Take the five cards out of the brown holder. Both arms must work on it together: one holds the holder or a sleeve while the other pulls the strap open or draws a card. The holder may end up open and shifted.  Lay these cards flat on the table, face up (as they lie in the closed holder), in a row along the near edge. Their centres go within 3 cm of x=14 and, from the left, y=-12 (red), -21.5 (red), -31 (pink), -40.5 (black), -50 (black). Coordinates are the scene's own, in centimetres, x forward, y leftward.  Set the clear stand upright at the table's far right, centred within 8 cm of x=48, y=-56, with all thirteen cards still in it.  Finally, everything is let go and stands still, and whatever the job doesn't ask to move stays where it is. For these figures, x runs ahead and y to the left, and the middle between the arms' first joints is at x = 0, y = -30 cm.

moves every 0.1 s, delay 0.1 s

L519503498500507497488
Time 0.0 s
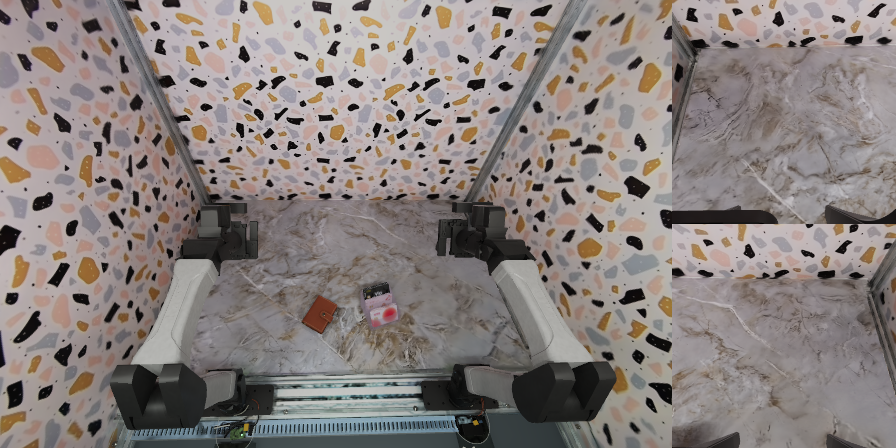C549 R588665371498567575600500502074 L436667367500568573600500500073

L538506496500515495488
L562510494500524492500
L579517491499530489500
L586525487497533487500
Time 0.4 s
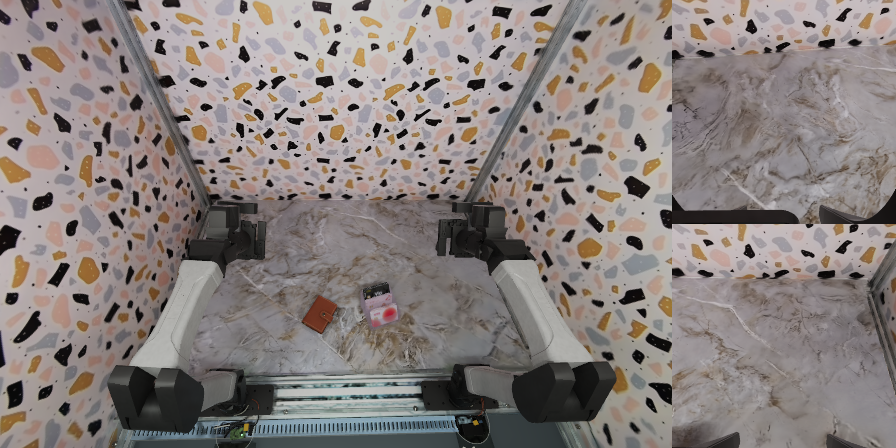C549 R588665371498567575600500502074 L450665367516565574598496482062

L587529485496534487500
L586529486496535487500
L587530488496535487500
L587534489495535487500
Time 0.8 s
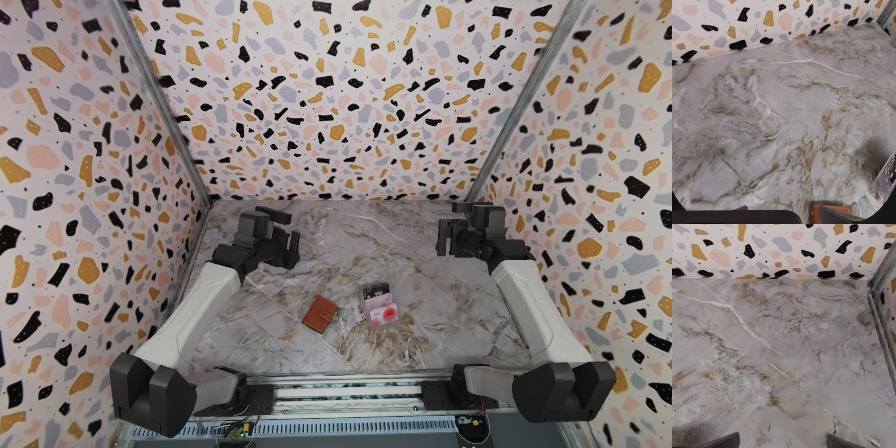C549 R588665371498567575600500502074 L473669364545561565587486453061

L586537487495536488500
L585537486496536488500
L585536486497537488500
L584536485498536488500
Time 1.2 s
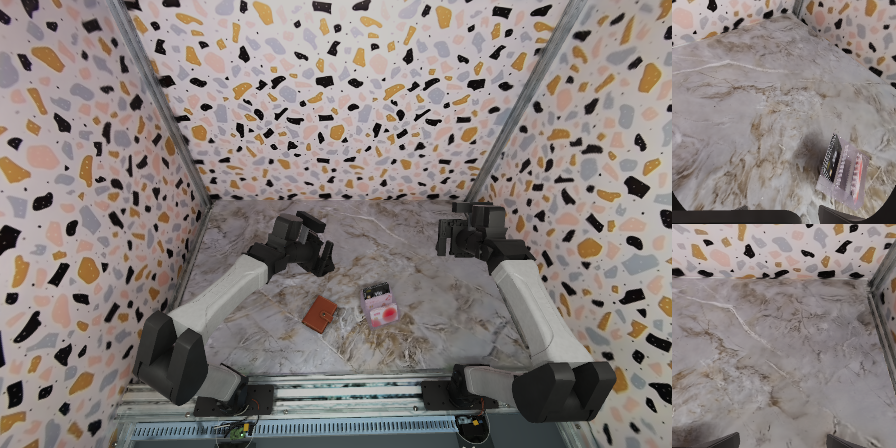C549 R588665371498567575600500502074 L504678362574555539560474424061

L583534486499535488500
L575529490501525490500
L567525494502515492500
L547524496502508494500
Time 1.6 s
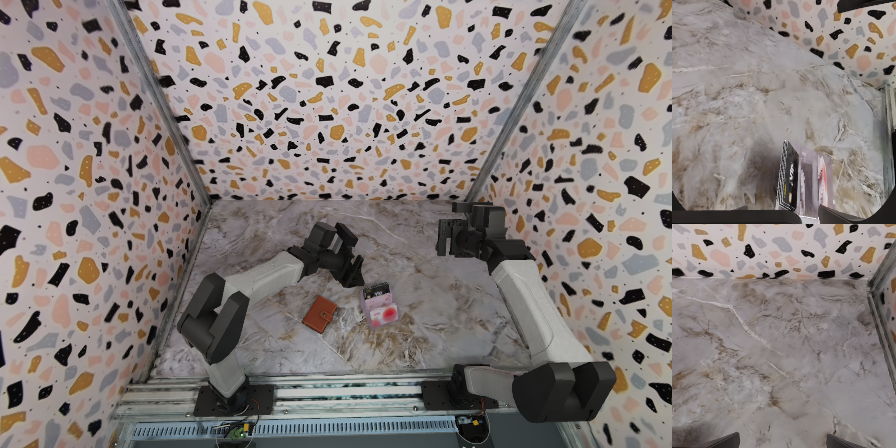C549 R588665371498567575600500502074 L524689358585550517537468413061

L532525499501503496500
L516521502
L507517503
L501517501497499501500
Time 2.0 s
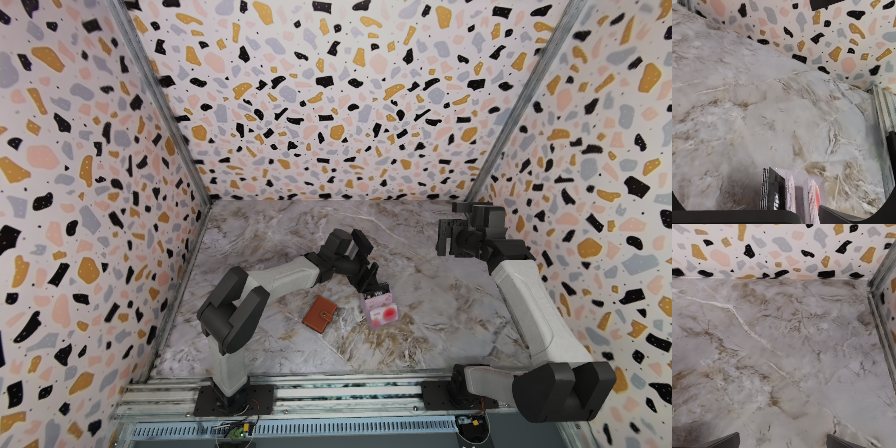C549 R588665371498567575600500502074 L535692357588545514529470409061

L499519500496499502500
L498521498495499503500
L498521497495499503500
L497520497495499503500
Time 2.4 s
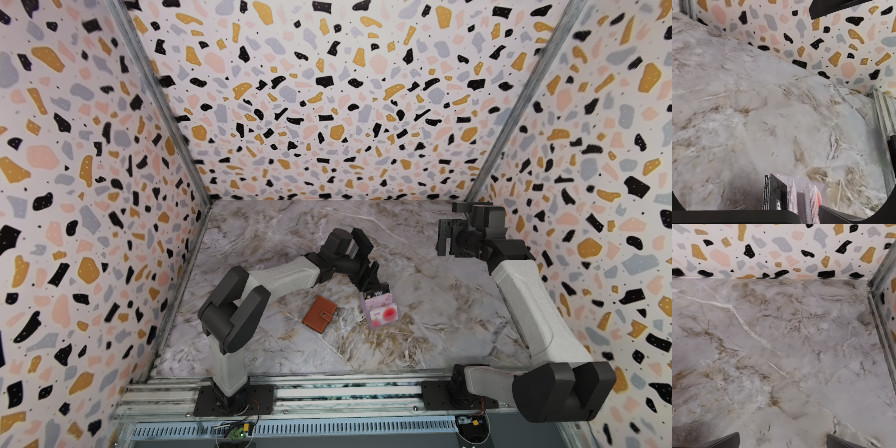C549 R588665371498567575600500502074 L536692358589544514529470409061

L497515497496499503500
L497510497498500502500
L497507497
L497505498
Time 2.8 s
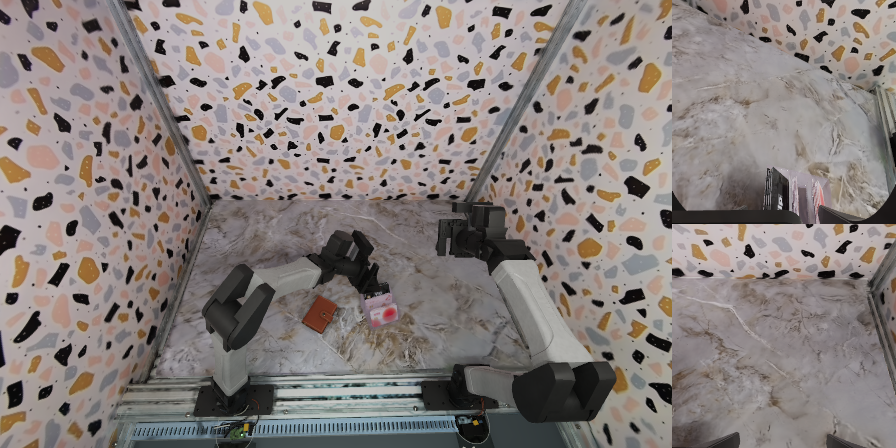C549 R588665371498567575600500502074 L536695358588545513530468410061

L498503499
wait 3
L503508498
L506515495
L505515496
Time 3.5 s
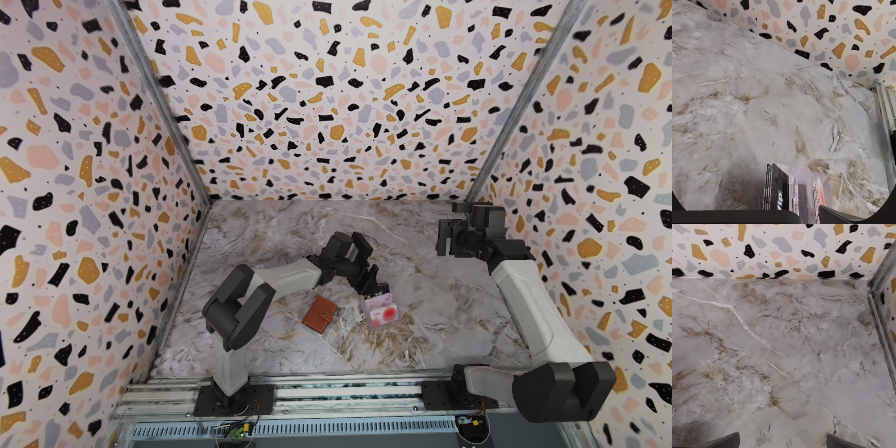C549 R588665371498567575600500502074 L535697357588546513530468410061

L504516496
L505511497
L505509498
L505505500
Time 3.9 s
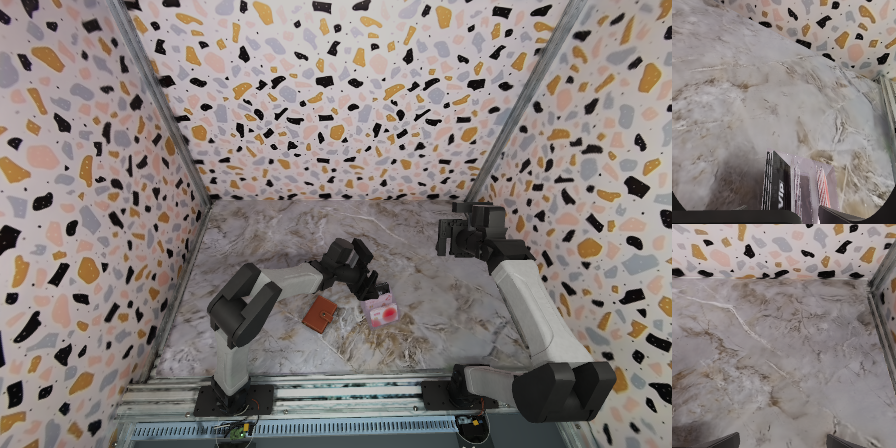C549 R588665371498567575600500502074 L535703355587548512530467411061

L505504499
L505504500
L505505499
L504506498
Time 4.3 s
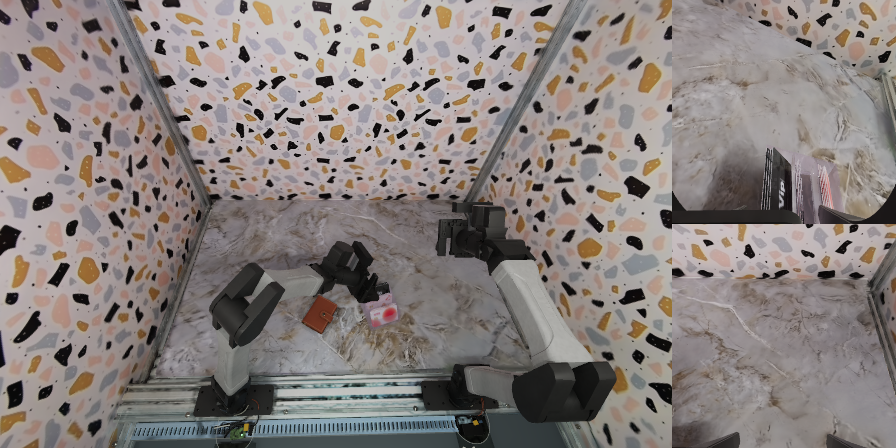C549 R588665371498567575600500502074 L536705355587547513530468410061

L504506498
L504505498
L504503500
L504501500
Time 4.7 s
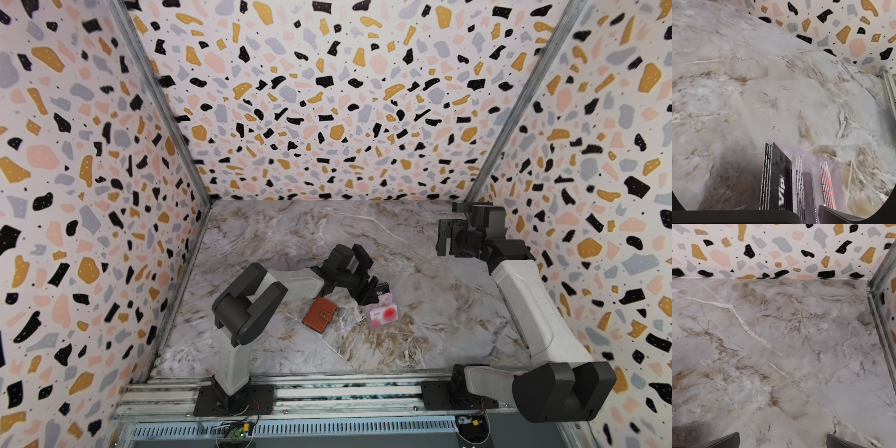C549 R588665371498567575600500502074 L536707354587547512530468410061

L503499500
L503498500
L503498500
L503499500
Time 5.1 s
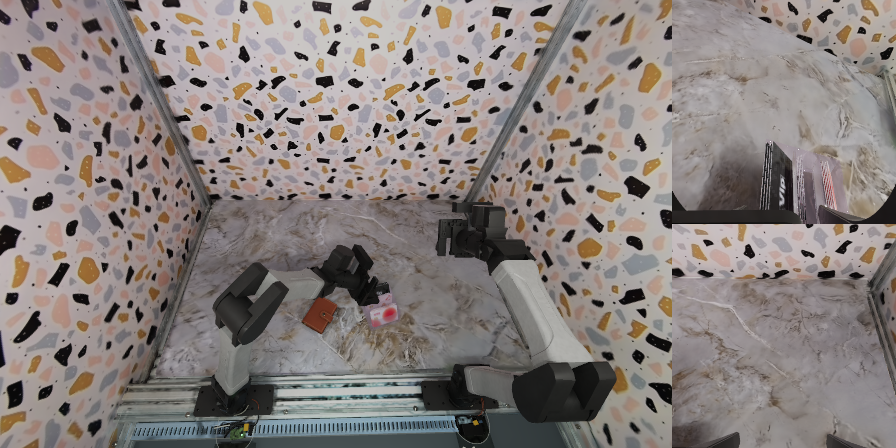C549 R588665371498567575600500502074 L536708354587547513530468410061

L502499500
hold
hold
hold
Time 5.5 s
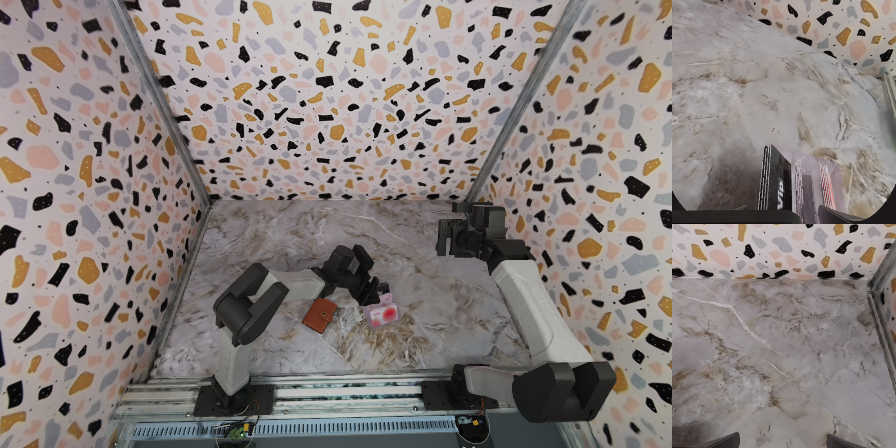C549 R588665371498567575600500502074 L537707354588546513530468410061

hold
L500500500500500500460
L500500500500500500460
L500500500500500500460
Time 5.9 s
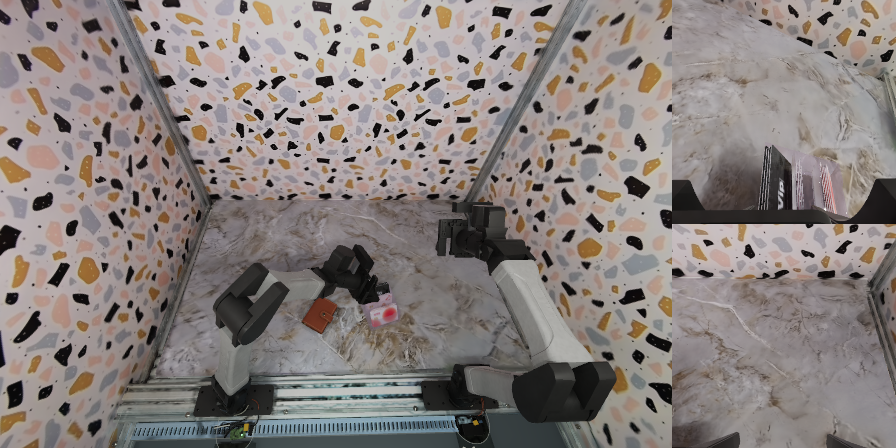C549 R588665371498567575600500502074 L537707354588546514531468410041

L500500500500500500466
L500500500500500500467
L500500500500500500467
L500492500
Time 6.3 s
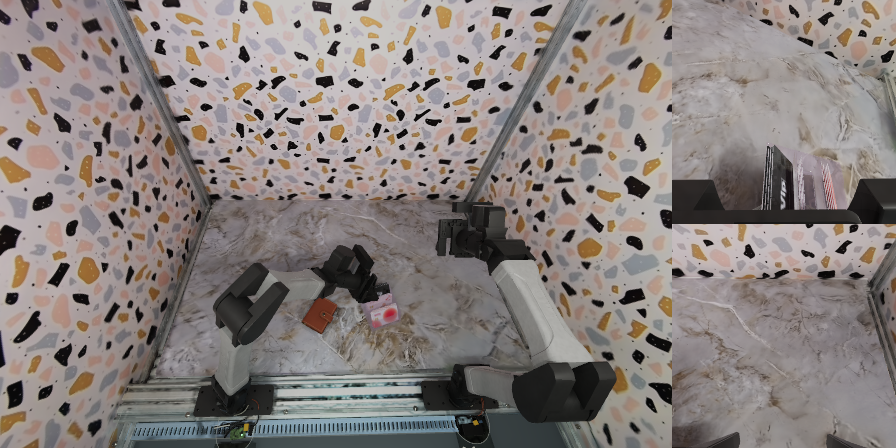C549 R588665371498567575600500502074 L537707354588546514531468411033

L500485500
L502473503
L504461506500499500490
L512450517500493500490
L521440528502487499490
L533443542504482497490
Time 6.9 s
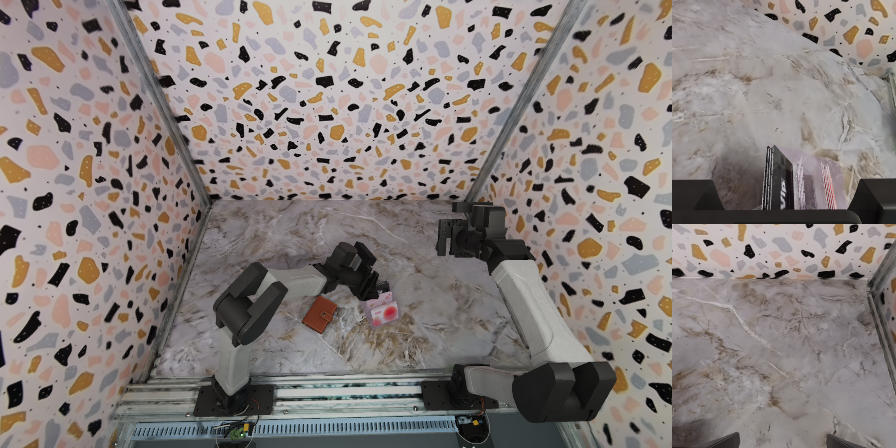C549 R588665371498567575600500502074 L538705356585550515535467413033

L539453552503479496490
L540471557501477497490
L537489558498475500490
L534497557496474501490
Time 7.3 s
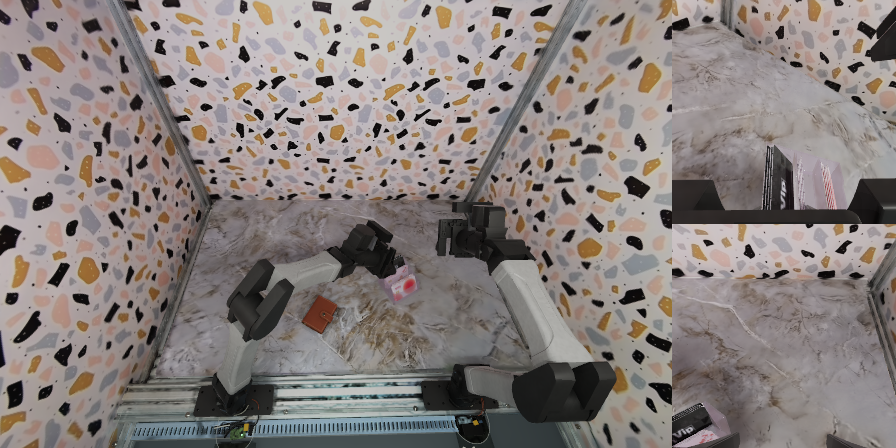C549 R588665371498567575600500502074 L552693374581546536552470420033

L535495556497474500490
L535491555499475498490
L533491553500476498490
L525499543500481498490
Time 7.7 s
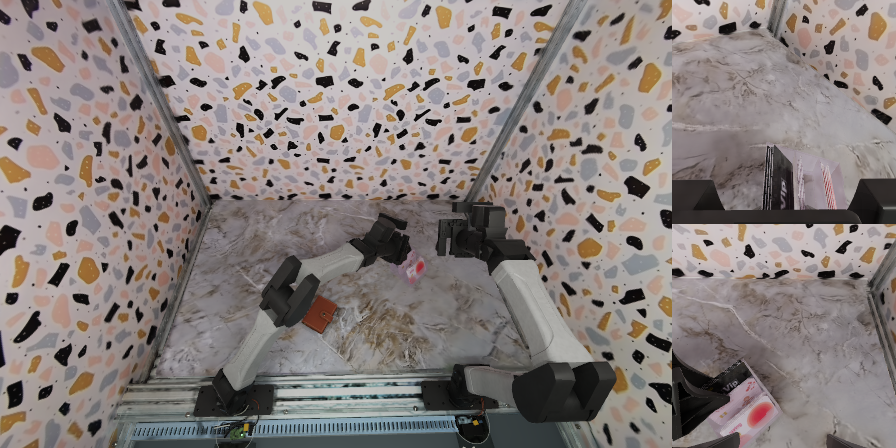C549 R588665371498567575600500502074 L565698390571548552569470434033

L518508534500486498490
L508515521499491499490
L505515514499495499490
L503505508499497498490
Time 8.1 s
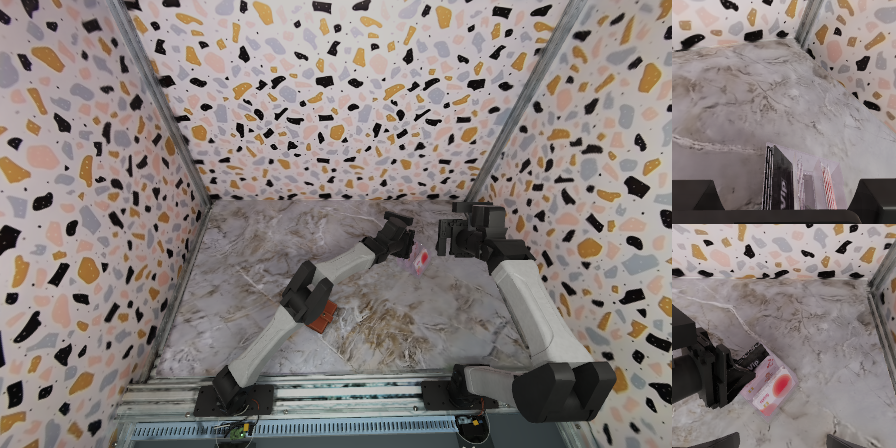C549 R588665371498567575600500502074 L569705398565549559576470442033

L502498507
L501497506
L501497506
L501497506
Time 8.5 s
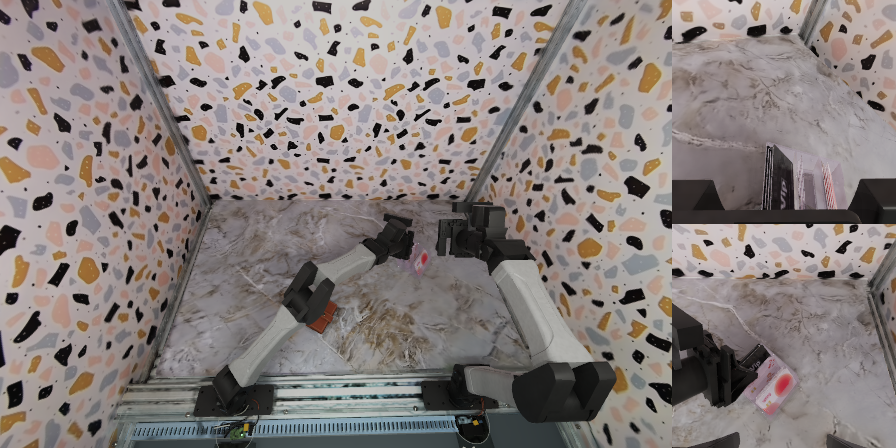C549 R588665371498567575600500502074 L570707398564548559576469443033

L501497505
L500497505
L500497505
L500496505
L500496504
L500496503
L500496501
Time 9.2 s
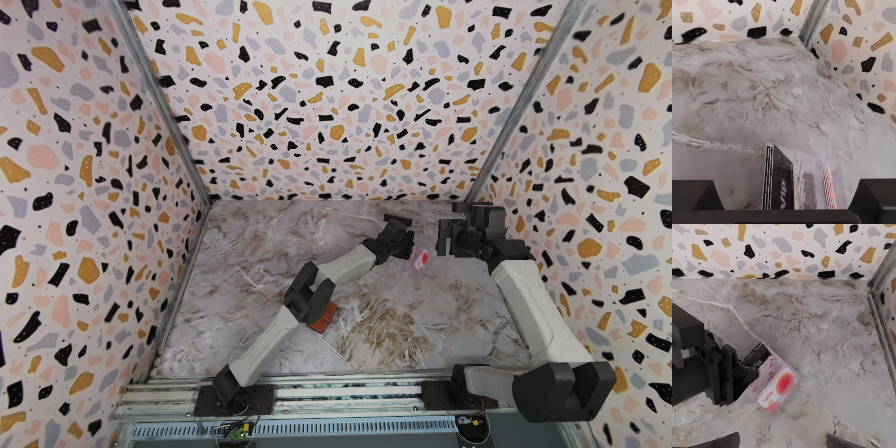C549 R588665371498567575600500502074 L571707399565548560576468443033

L500496501
L499496501
L499496501
L500496500
L501497499
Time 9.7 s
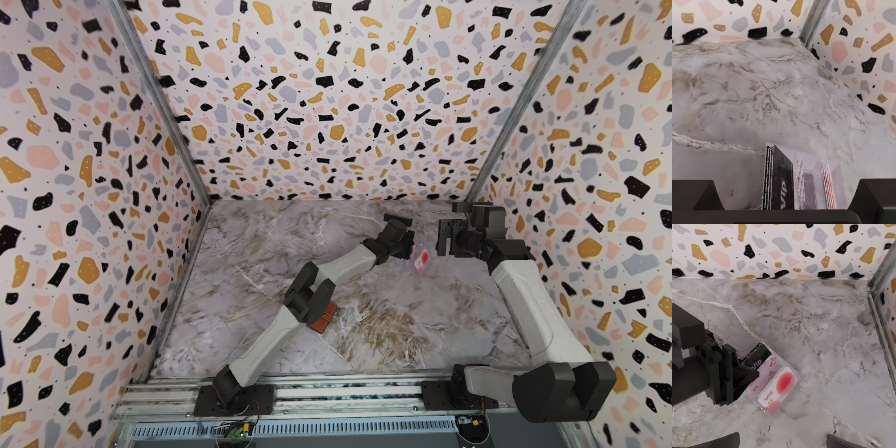C549 R588665371498567575600500502074 L571707399564548560576468443033

L500497500
L500497500
L500497500
L501497499
L501497500
L500497500
L500497500
L501498500
